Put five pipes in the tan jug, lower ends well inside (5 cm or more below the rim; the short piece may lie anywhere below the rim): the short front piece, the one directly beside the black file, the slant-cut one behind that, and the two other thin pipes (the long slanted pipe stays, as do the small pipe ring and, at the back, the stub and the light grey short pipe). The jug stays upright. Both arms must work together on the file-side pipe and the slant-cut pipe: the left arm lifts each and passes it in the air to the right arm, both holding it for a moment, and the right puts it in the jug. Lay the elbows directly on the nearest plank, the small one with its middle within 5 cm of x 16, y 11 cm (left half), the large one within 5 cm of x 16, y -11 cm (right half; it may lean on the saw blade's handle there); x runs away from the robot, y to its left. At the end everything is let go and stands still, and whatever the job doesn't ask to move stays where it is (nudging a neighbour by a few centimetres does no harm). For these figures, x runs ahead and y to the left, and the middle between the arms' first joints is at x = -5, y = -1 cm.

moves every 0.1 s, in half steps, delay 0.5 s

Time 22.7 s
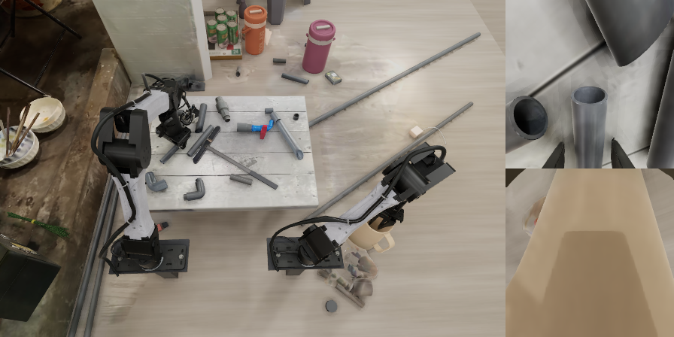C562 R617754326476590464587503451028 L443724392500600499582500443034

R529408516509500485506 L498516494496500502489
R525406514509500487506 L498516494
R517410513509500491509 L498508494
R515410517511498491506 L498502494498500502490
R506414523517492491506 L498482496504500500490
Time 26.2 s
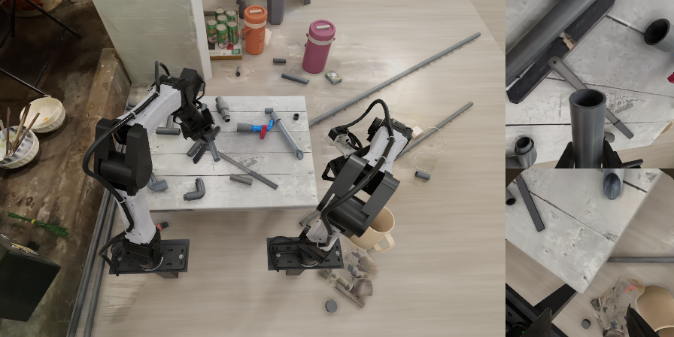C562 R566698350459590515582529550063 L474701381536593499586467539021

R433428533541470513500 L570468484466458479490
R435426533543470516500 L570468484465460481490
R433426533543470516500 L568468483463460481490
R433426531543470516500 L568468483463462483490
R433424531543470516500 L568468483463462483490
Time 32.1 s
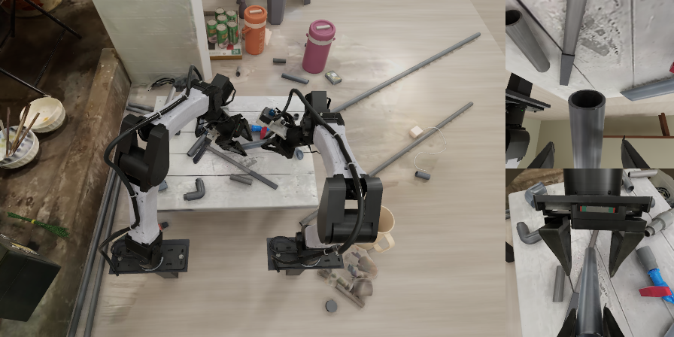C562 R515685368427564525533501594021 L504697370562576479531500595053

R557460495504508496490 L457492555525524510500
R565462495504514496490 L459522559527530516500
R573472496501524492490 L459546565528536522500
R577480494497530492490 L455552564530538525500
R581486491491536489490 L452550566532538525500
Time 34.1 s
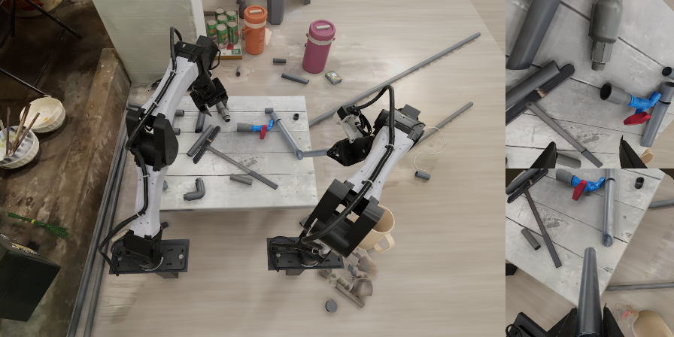C562 R565676355460581542589523540021 L477693409522597514588474540050

R555558444476538502490 L444556548519536534500
R551568442476536504490 L444550546519536534500
R549570440475536506490 L451550536516532529500
R545570438475536508490 L456556526510526525500
R543570435475536508490 L467562509498518520500
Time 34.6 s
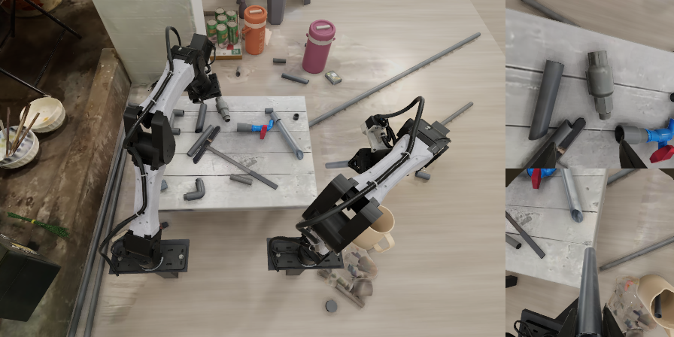C562 R579678346471586541596527510021 L470697423513594532597482514050

R543570435475534508490 L474564502493512515500
R542570433477534508490 L482564501491506511500
R540568433477534508490 L482570499489502509500
R533564435477532508490 L482570497489500507500
R527558440479528508490 L482566497489500507500
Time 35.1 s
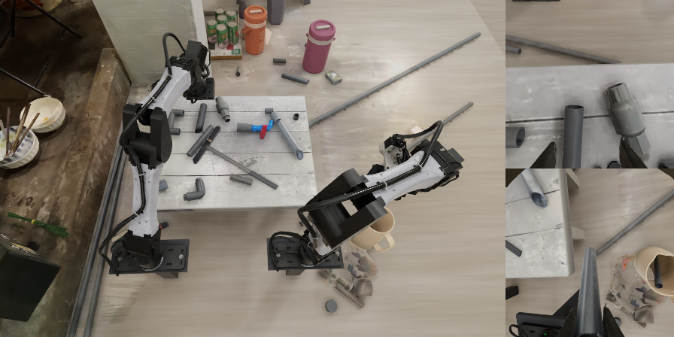C562 R588688337477590538595529487021 L464703431508591542600493496050

R520552447481524508490 L482562495489500507500
R514544455483520509490 L482560495489498507500
R509538461485518507490 L482560495490498505500
R507534464487516507490 L484560495490498505500
R505532468487514507490 L485552493490498505500
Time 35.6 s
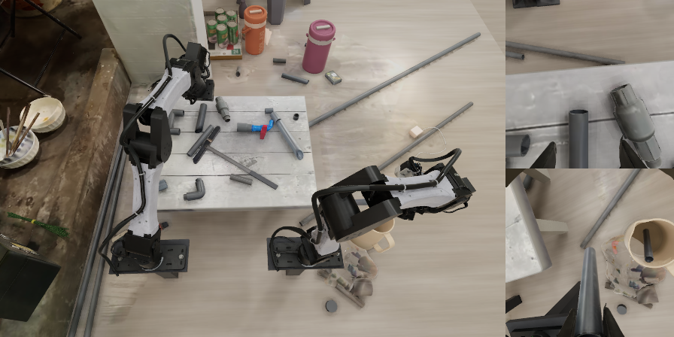C562 R598699327482592534589530465021 L463705432507590542600496491050

R502530472489512507490 L490532495494500503500
R500526476490510505490 L498508500
R500526476490510505490 L500496502
R500526476490510505490 L502494502
R498528474490510505490 L500496502
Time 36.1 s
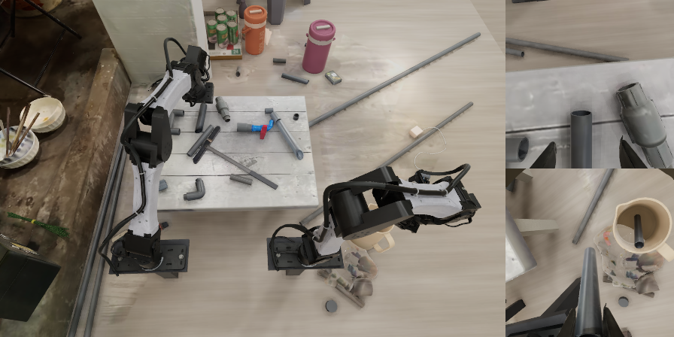C562 R602704321482593531583531454021 L462710432506592540600497492050

R496524478490508505490 L502496500
R494520481492506505490 L500496500
R493518483492504505490
R493518485492504503490 L502496500
R493516485492504503490
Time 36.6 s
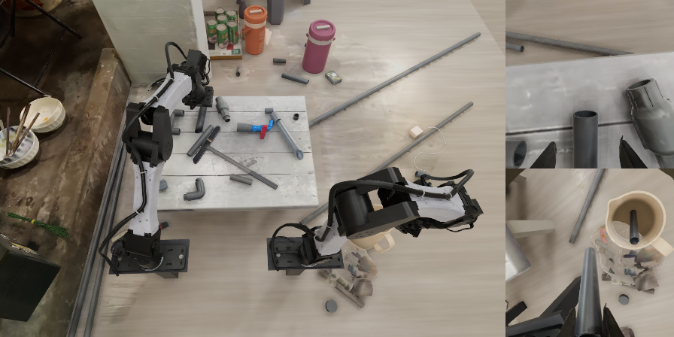C562 R604706318483594530581531450021 L461713431504592538600499492050

R493516485492504503490 L500496500
R493512487494504503490
R497508492
R498504496
hold
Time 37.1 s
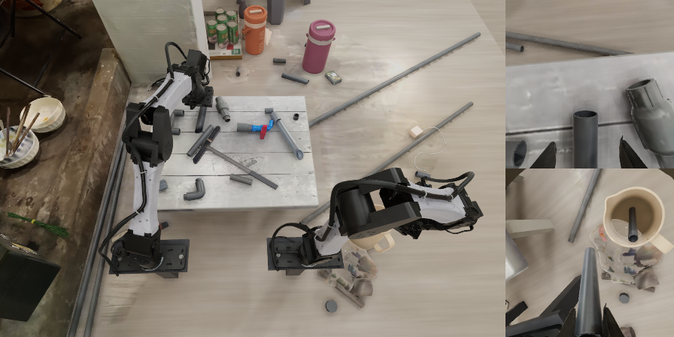C562 R604707318482594529580531449021 L461713431504592538600499492050

L500496500
L500496500
L500496500
R508502503500496498490 L500500502
R515504507502494494490 L500506502498500500500
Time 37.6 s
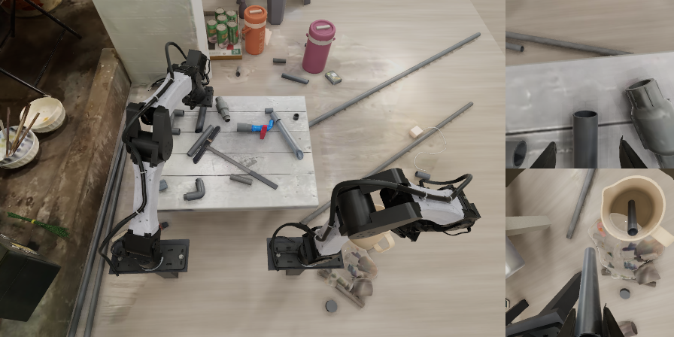C562 R603709316482595526579530447021 L461713431504593538600499492050

R535506515503486488490 L498518502
R550506522503478482490 L498530504496500502500
R566512528504468476490 L498544502492500501500
R579512535505460468490 L498558500490500503500
R569520534505456466490 L498562500490500503500
R556526531505454466490 L500554502492502501500
R532538525502458472490 L500542504
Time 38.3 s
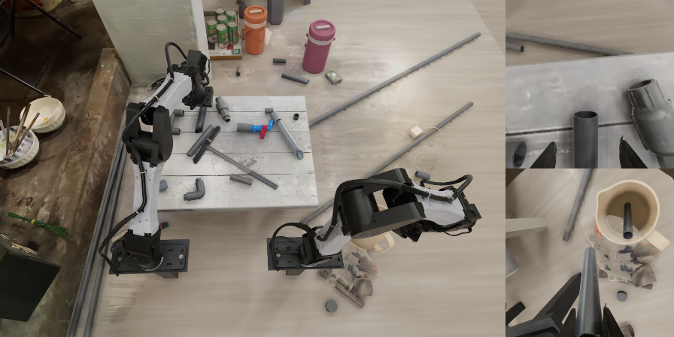C562 R606711316483595526580529447021 L461713431504592538600499492050

R506554523502462480490 L500540502494500502500
R488568523499470490490 L500536500494500502500
R484570525498478496490 L500536498494500502500
R486570527498484500490 L500528500494500502492
R488572529500488502490 L500522500496500500492
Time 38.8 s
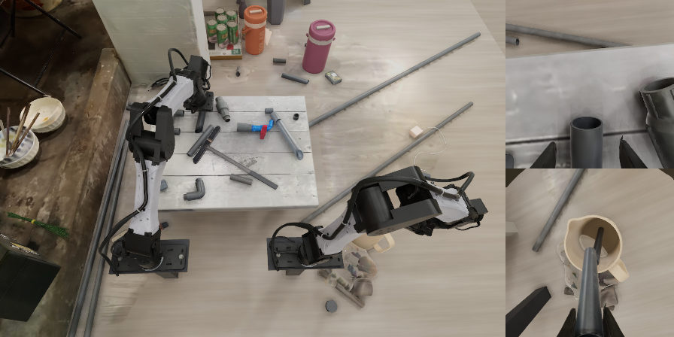C562 R620717321498596528593512465021 L461720431504594534600499492050

R490572529500490502490 L502520502496500500484
R488572529500494502490 L502520500496500500488
R488570529 L502520500496500500477
R488570529 L502520500496500500482
R488562527 L502520500496500500487
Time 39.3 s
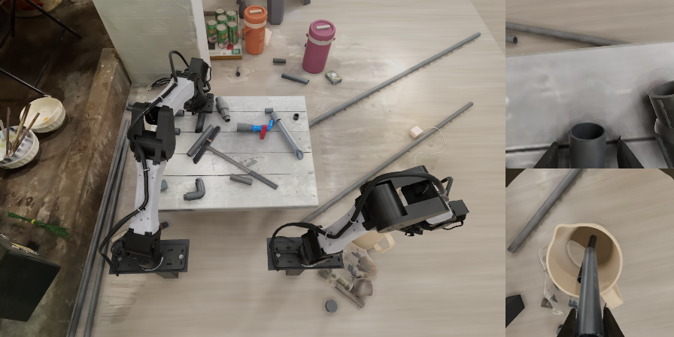C562 R621733324502596528597504477021 L460723431503594533600500492043

R488554525 L502518500496502500487
R490536519 L502518496496500500487
R491524515 L500518494
R493512513500496502514 L500514494
R495506514500496502506 L500506494
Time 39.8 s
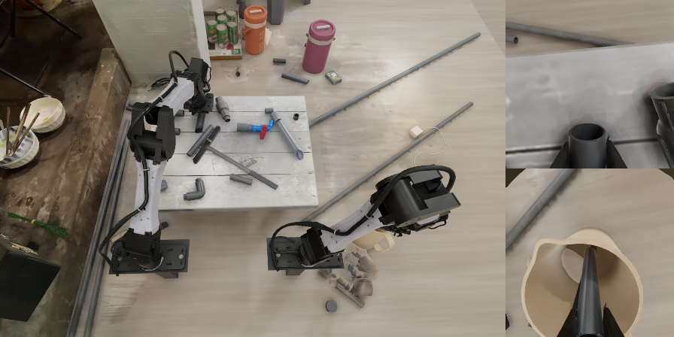C562 R621749329502596528598504479021 L460723432503594533600500492028

R495502512 L502492496500500500490
R497502510 L502476496502500500490
R497500510 L502454496506500498490
R497500510 L504432496510500497490
R499500508 L504408496514500497490
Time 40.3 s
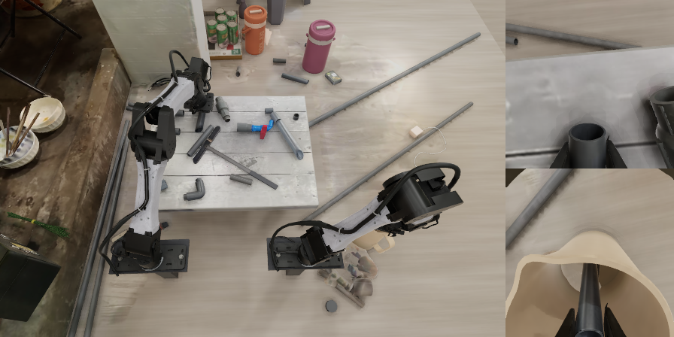C562 R620754330501596528598505479030 L460723432503594533600500492028

R502498506 L504384496518500495490
R503498506 L504386498518500495490
R506496504 L504372504523500494490
R506496504 L506374502523500494490
R506496502 L504378500523500494490
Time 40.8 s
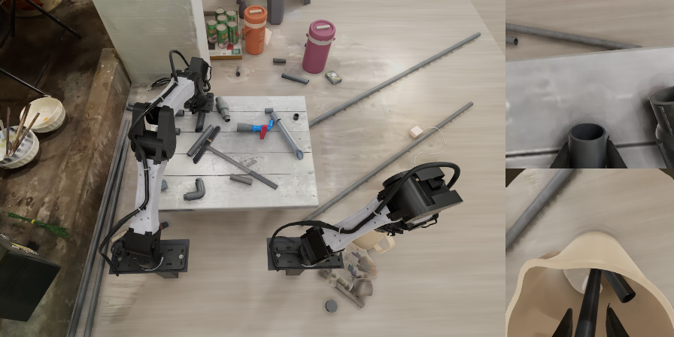C562 R619754331501596528598505479027 L460723432503594533600500492028

R504498502 L504390500520500496490
L504394498518500495490
L504402498518500495490
L504402498518500495490
L504396498518500495490
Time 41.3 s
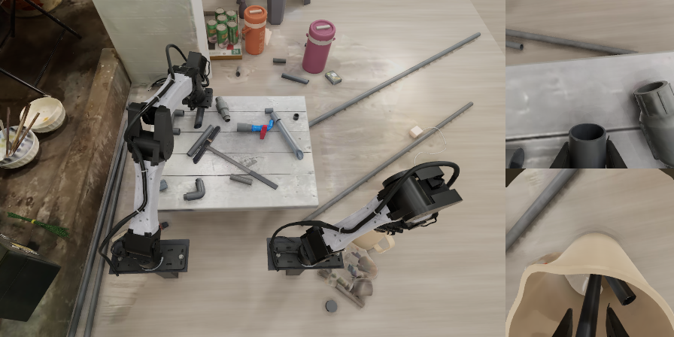C562 R619754331501596528598505480027 L460714432504593538600499492028

L504396498520500496490
L504396498520500496490
L504396500520500496490
L504402498518500495490
L504410498516500495490
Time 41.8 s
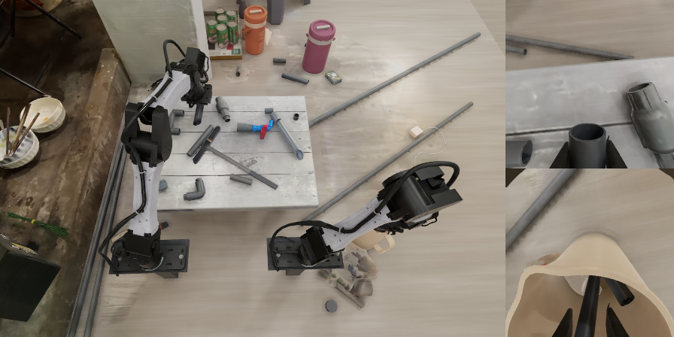C562 R620754331501596528598505480027 L460710432504592540600499492028

L504414498516500495490
L504412500516500495490
L504412500516500495490
L504412500518500495490
L504416502518500495490
